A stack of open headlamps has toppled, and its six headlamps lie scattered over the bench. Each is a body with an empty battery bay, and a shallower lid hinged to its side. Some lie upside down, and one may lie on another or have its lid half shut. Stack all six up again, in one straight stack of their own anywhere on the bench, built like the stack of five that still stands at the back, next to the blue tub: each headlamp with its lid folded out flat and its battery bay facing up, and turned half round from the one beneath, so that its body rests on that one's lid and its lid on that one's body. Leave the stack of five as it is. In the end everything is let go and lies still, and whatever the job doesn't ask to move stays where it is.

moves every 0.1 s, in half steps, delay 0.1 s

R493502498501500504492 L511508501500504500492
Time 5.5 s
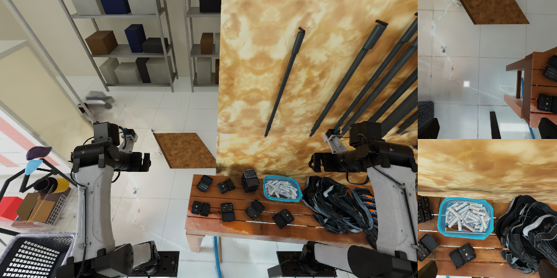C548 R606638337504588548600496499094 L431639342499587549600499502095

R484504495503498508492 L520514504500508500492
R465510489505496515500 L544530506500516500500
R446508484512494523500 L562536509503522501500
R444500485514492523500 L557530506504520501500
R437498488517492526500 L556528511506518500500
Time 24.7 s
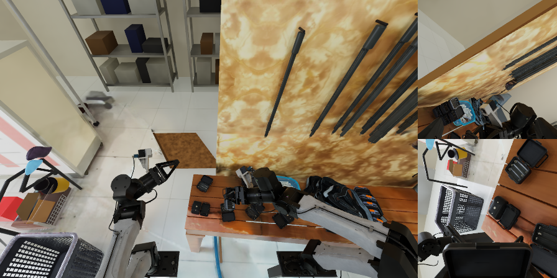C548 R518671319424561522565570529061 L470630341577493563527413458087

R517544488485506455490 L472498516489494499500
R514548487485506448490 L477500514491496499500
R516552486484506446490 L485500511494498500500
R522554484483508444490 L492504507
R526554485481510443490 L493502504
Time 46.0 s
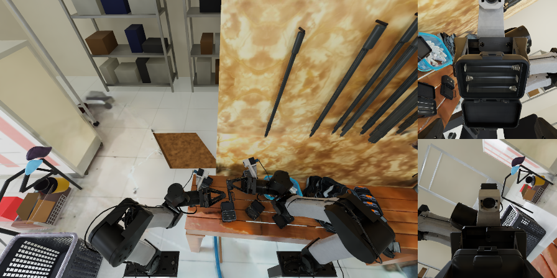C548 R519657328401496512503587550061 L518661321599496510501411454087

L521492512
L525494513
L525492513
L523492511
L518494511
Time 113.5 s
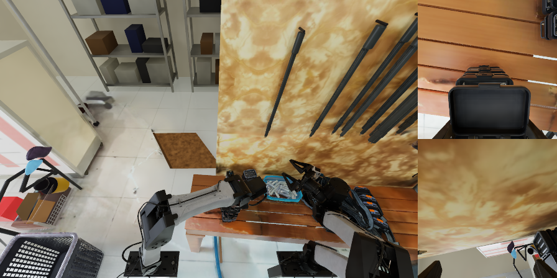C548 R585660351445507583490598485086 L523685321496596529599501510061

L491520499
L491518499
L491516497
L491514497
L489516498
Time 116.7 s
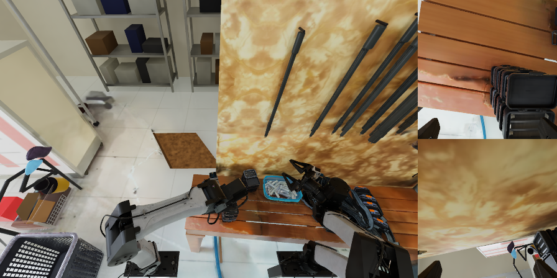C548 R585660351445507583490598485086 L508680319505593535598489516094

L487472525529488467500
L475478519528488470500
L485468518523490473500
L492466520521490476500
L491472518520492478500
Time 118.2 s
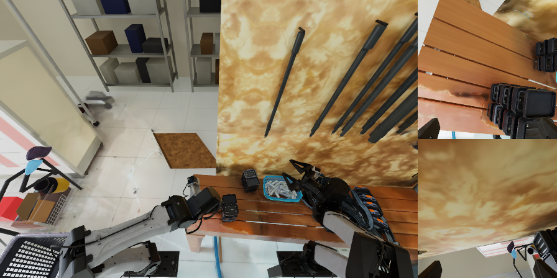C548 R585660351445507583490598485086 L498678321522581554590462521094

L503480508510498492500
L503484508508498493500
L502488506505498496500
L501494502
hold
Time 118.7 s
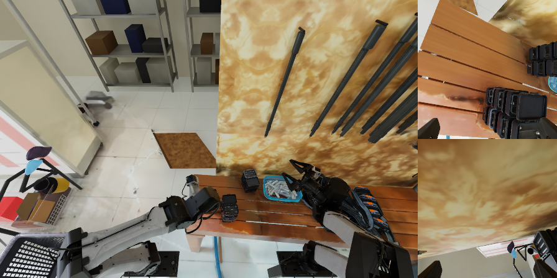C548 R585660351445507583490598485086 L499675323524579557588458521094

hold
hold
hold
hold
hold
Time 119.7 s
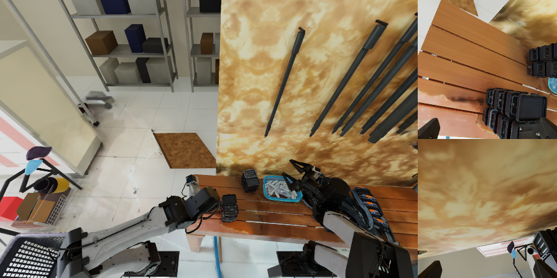C548 R585660351445507583490598485086 L498675323524578557588458521094

hold
hold
hold
hold
hold
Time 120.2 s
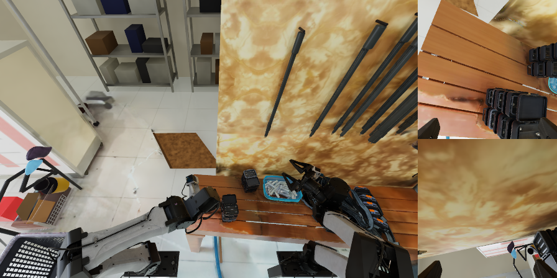C548 R585660351445507583490598485086 L498675323524578557588458521094

done
